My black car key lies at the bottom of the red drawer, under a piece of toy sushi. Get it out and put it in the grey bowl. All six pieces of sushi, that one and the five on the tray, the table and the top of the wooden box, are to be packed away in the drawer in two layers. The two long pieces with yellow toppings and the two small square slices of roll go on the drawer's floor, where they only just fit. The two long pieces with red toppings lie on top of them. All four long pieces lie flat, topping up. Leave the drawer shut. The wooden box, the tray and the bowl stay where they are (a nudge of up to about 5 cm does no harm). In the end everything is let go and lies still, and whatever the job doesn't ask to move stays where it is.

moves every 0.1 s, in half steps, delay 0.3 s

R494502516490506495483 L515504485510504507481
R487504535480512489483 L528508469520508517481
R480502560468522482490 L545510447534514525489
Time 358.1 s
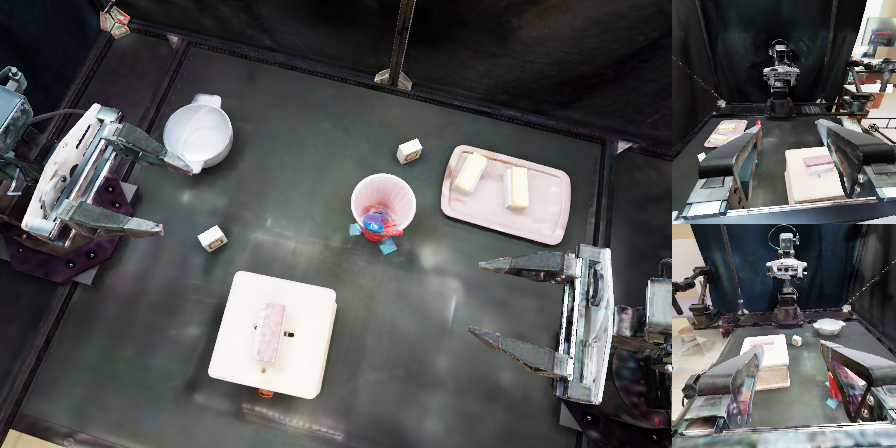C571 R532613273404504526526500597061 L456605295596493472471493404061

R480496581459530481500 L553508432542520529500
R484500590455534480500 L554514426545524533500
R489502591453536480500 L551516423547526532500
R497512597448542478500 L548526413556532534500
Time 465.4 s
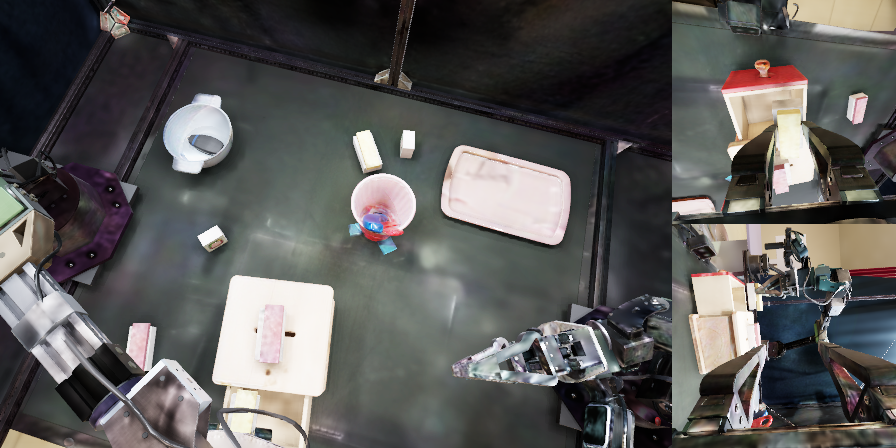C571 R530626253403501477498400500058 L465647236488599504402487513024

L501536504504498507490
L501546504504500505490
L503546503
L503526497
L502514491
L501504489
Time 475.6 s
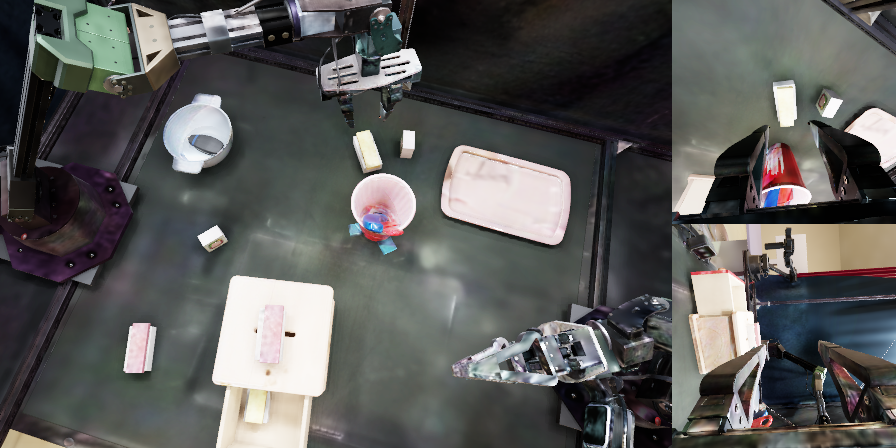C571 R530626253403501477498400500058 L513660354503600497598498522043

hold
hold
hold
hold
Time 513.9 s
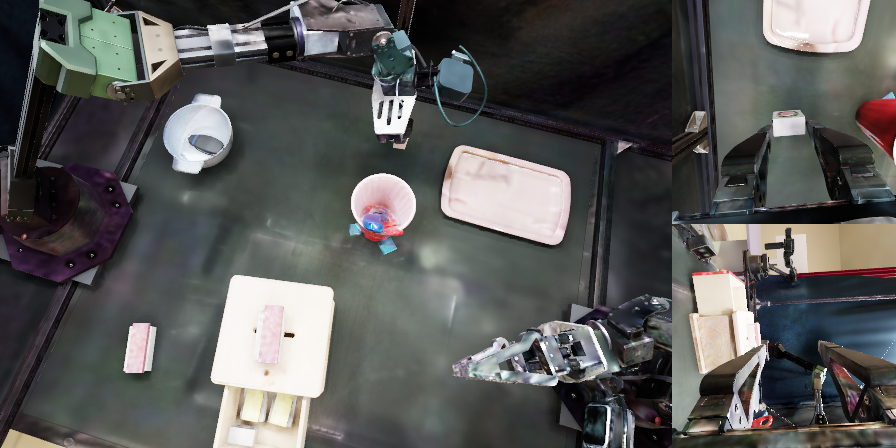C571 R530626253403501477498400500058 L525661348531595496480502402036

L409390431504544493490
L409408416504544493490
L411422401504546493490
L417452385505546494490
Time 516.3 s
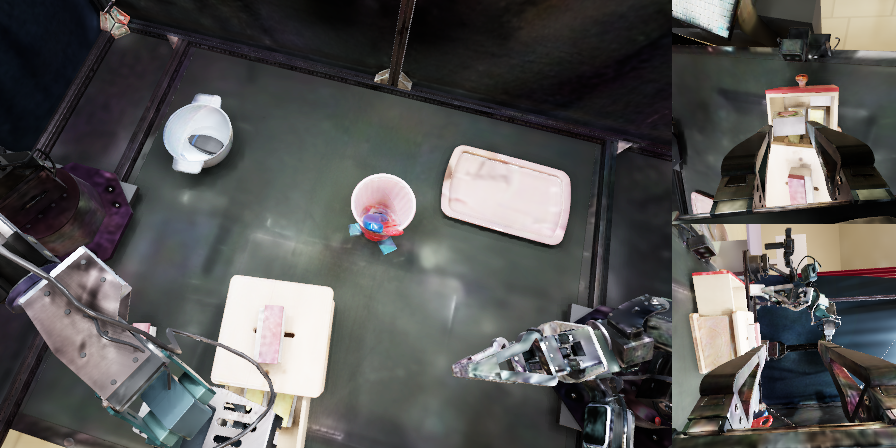C571 R530626253403501477498400500058 L470645235525590464406532513036

L504510499
L504508499
L504506499
L504504499
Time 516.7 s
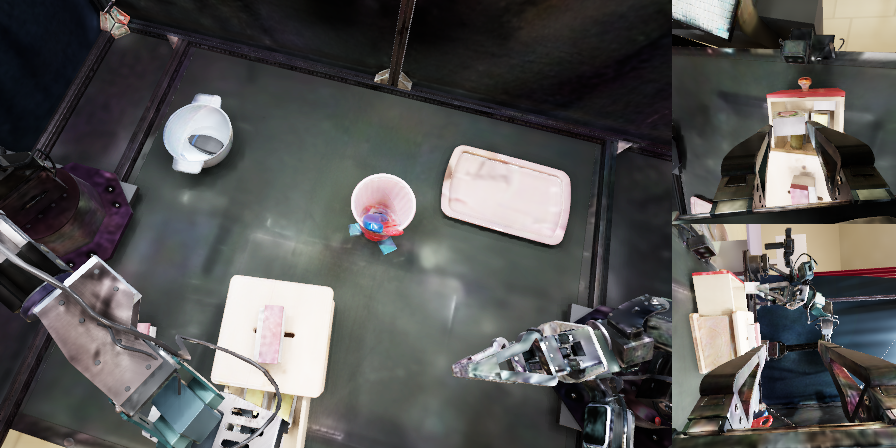C571 R530626253403501477498400500058 L471648234526590464406532513036

hold
L504498501
L502498501
hold
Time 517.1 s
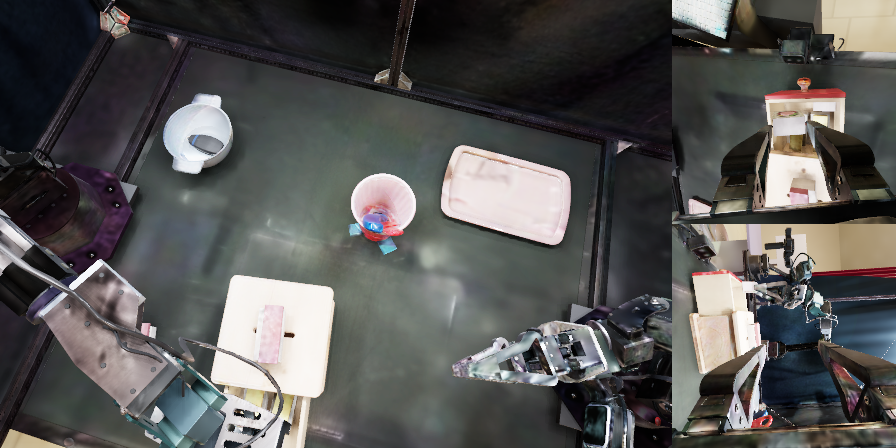C571 R530626253403501477498400500058 L471649234525590464406532514036

hold
L504512499
L505524496498500499490
L507536496496502499490
L506546500
L504552505497500503490
L502552506
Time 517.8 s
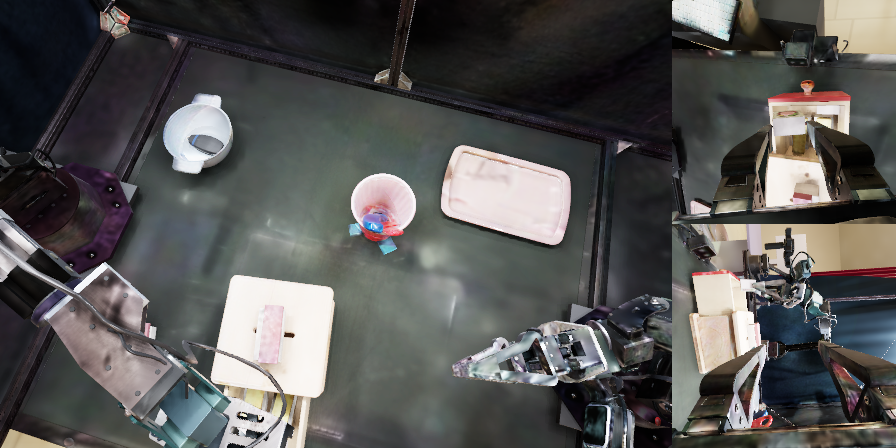C571 R530626253403501477498400500058 L472650232526589462407533514036

L498546507
L495544506
L494542508
L494542508
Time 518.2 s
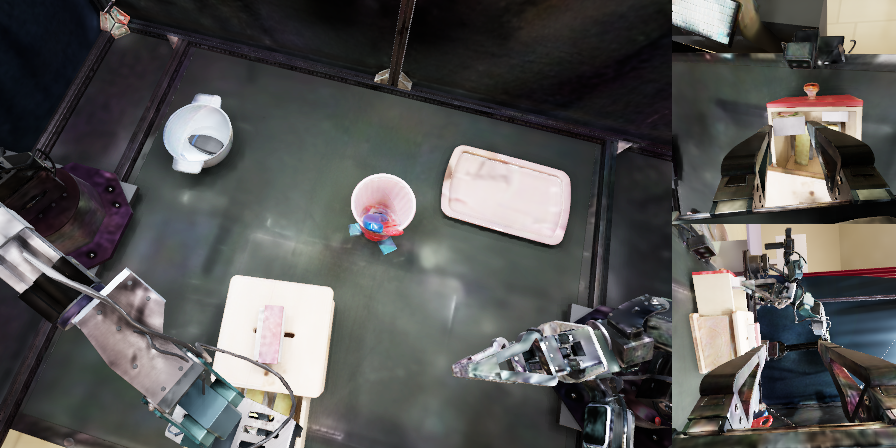C571 R530626253403501477498400500058 L474656231526588460407534514036

L494540508
L495542510
L496542509
L494542508
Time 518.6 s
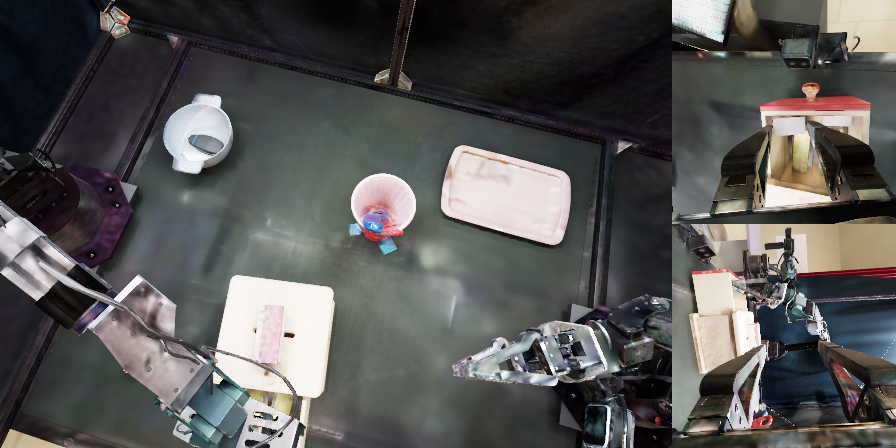C571 R530626253403501477498400500058 L474661231526588459407534514036

L494540508
L495540510
L493530510
L495520510
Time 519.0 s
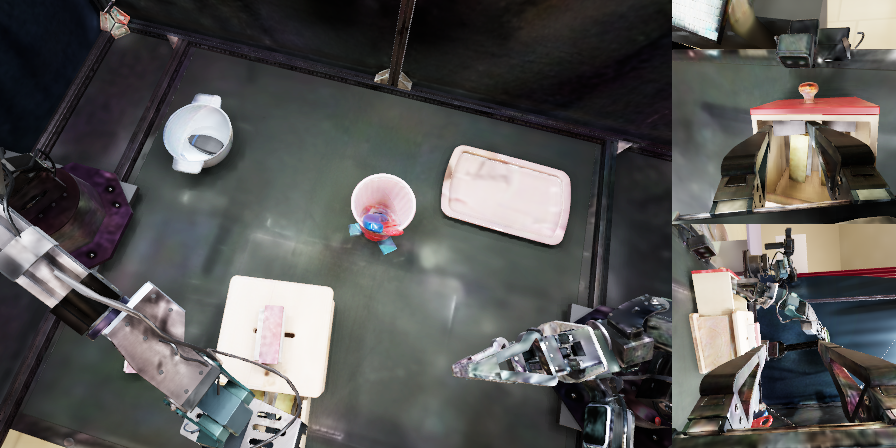C571 R530626253403501477498400500058 L475667231526588459407534514036

L493514510
L493512510
L495512510
L495512510
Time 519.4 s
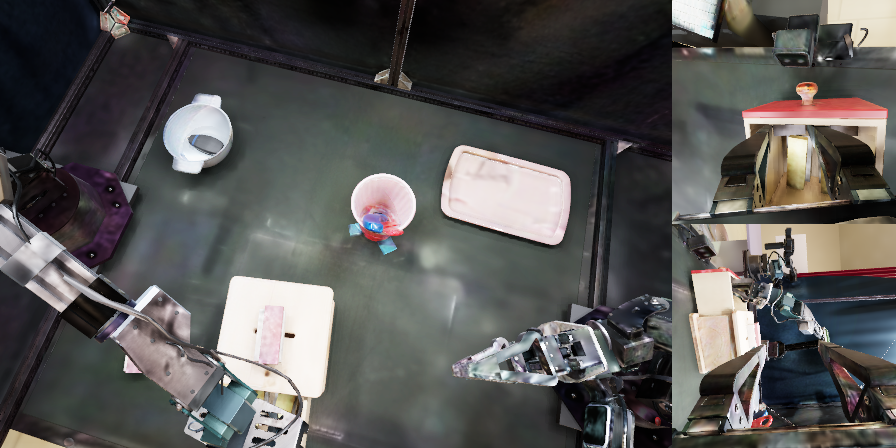C571 R530626253403501477498400500058 L475669231526588459407534514036

L496510509
L496506507
L499502502
hold
hold
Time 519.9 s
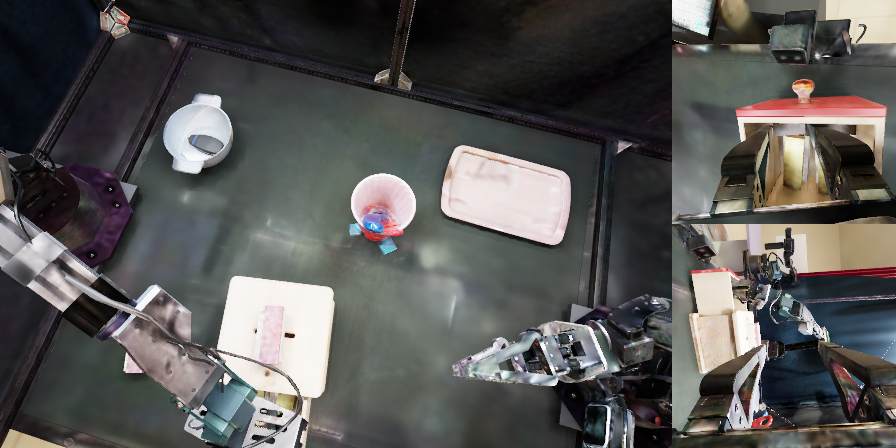C571 R530626253403501477498400500058 L474671232525588460407533514036

hold
L500500500500500500514
L500498500500500500506
hold
hold
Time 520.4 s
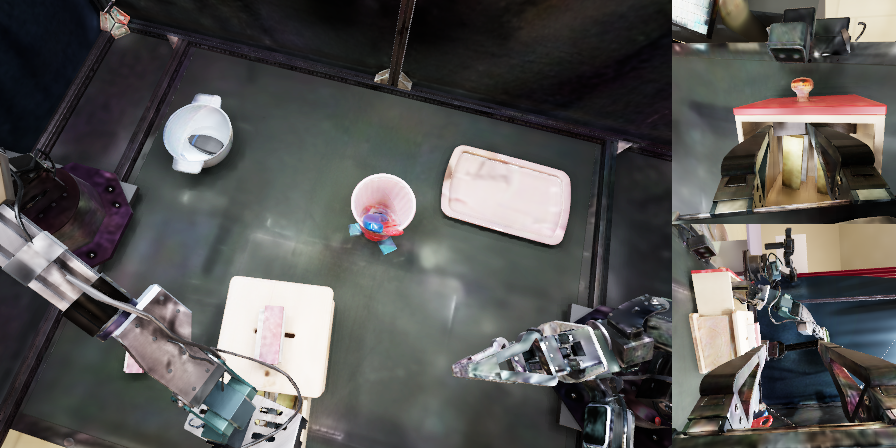C571 R530626253403501477498400500058 L474671232525588460407533514037

hold
hold
L497488503
L492480509
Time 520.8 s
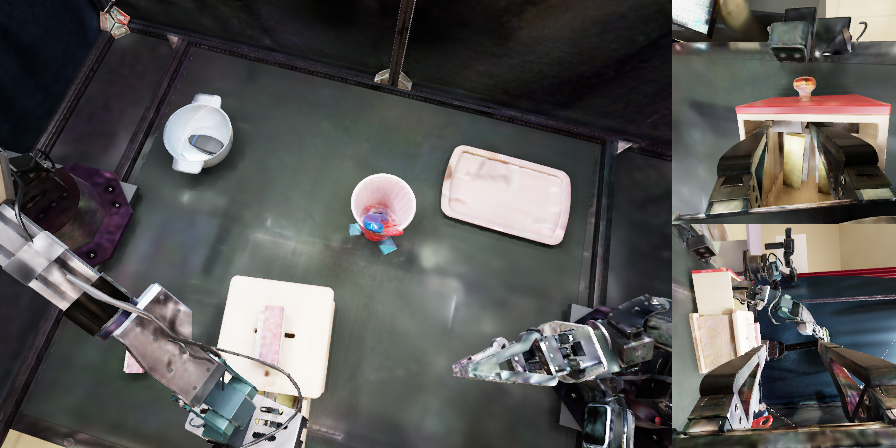C571 R530626253403501477498400500058 L474671232525588460407533513040

L493468510
L493460512499500502500
L494444514499498517500
L497428518502498529500
L495406520503496539500
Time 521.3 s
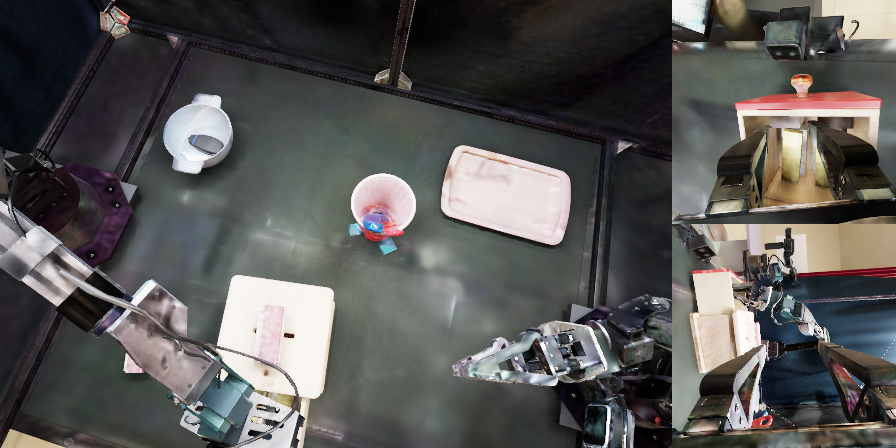C571 R530626253403501477498400500058 L473669233524589461406532515040

L490398522506496542500
L452420537511492530500
L416442547518492518500
L387456556521492507500
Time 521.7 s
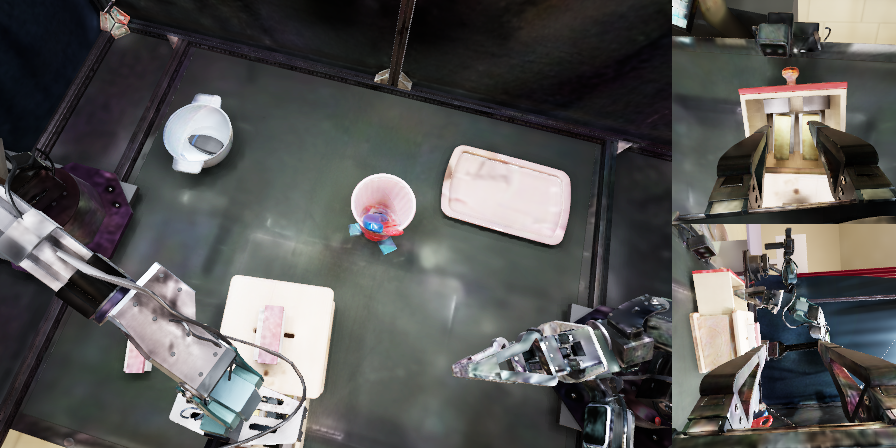C571 R530626253403501477498400500058 L470659237506593465402512515040

L364468556524494503500
L359486560525494499500
L358500564526494497500
L365514564525494493500
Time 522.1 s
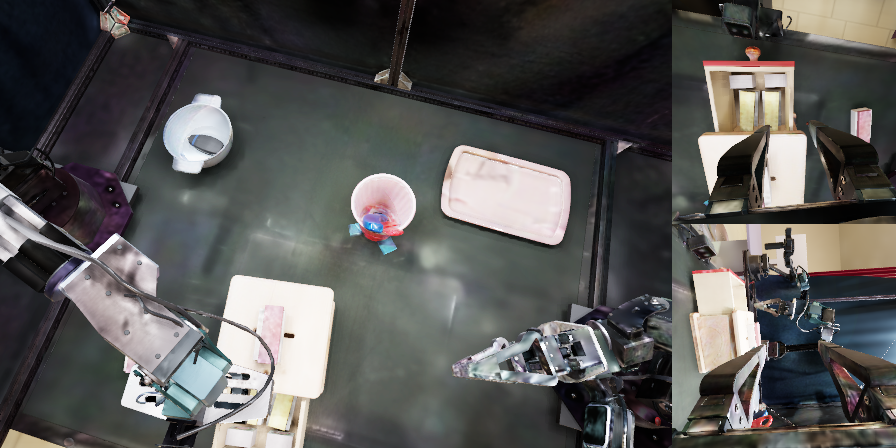C571 R530626253403501477498400500058 L455650246496597476400498509040

L370522563522494491500
L398534550519496493500
L423542537515498494500
L458548521510500497500
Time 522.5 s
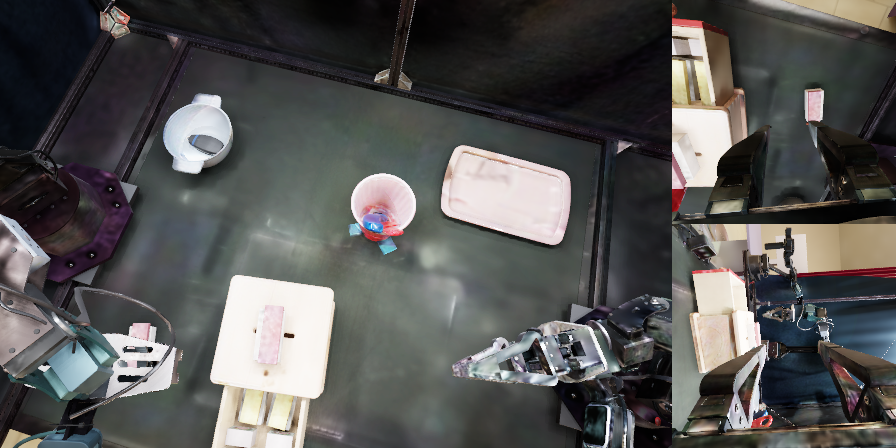C571 R530626253403501477498400500058 L430650257498600491400498502040

L479550508
L495536504
L499522502
L499512502
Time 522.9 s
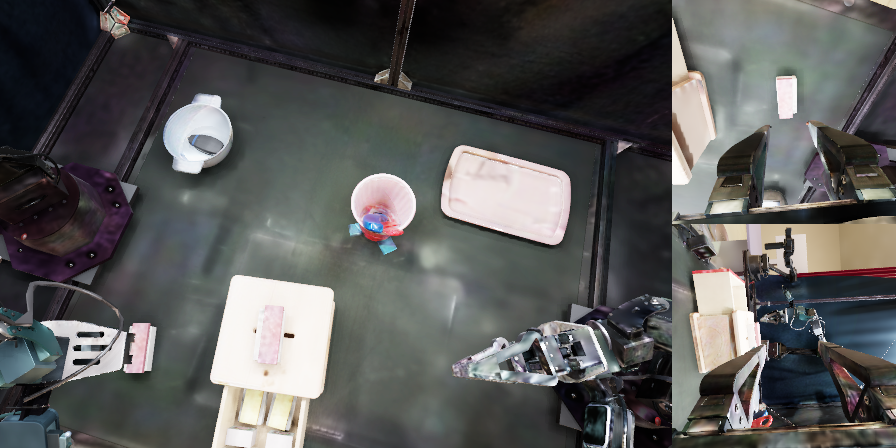C571 R530626253403501477498400500058 L418656263501600498400501501040

L498510501
L500510500
L500510500
L500506500
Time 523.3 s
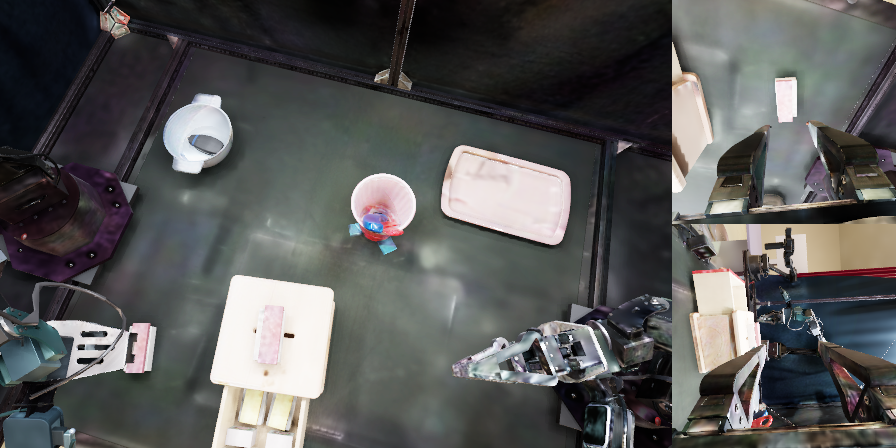C571 R530626253403501477498400500058 L417659263501600498400501501040

hold
hold
hold
hold
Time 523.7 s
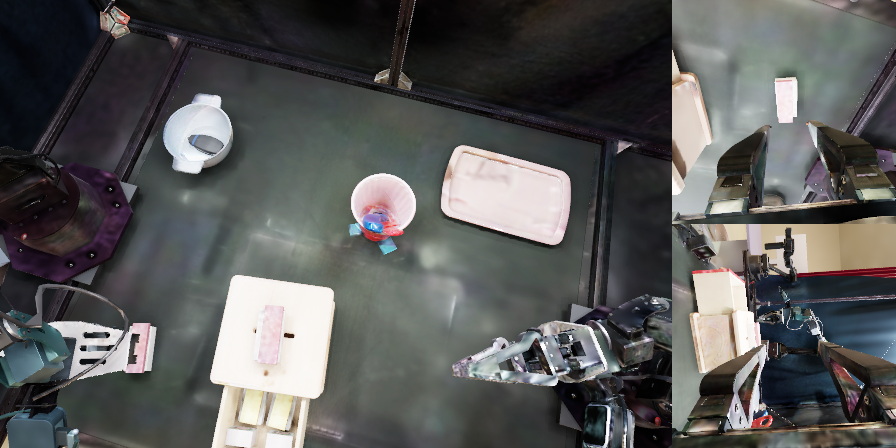C571 R530626253403501477498400500058 L418660263501600499400501501040

hold
L499518496
L500534494
L504548493
L502554493
L503550495
L501542498
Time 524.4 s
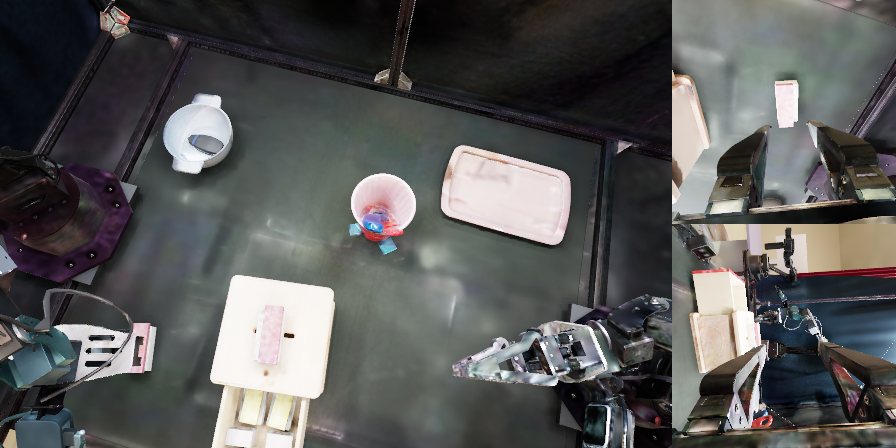C571 R530626253403501477498400500058 L418664262501600499400501501040

L501536498
L500532500
L500520500
L500510500
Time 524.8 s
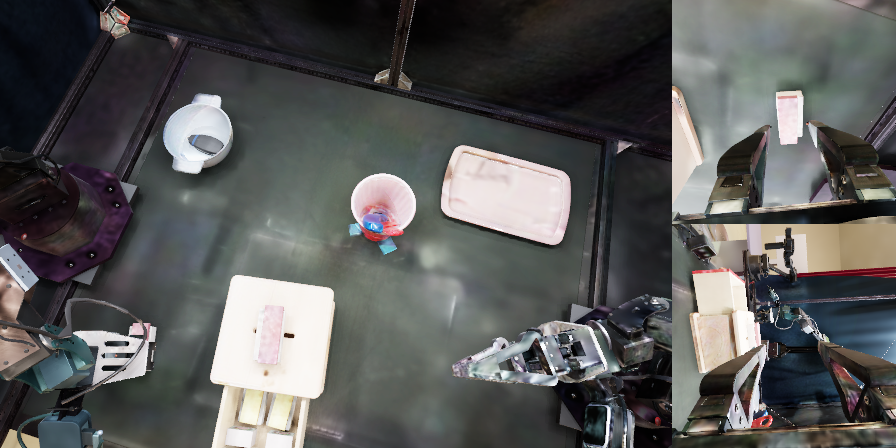C571 R530626253403501477498400500058 L418672262501600499400501501040

hold
hold
hold
hold
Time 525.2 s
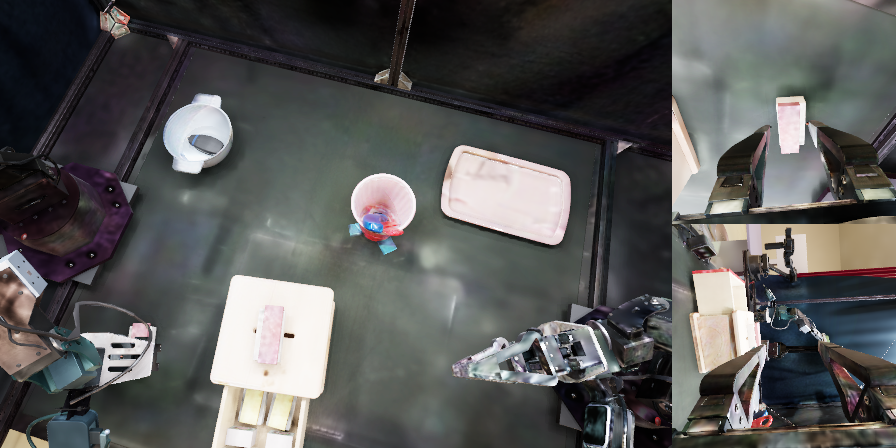C571 R530626253403501477498400500058 L418675261501600499400501501040

L500504506
L502508508498498499500
L502506506
L505500503
L504498501500498500472
L504496501500498500472
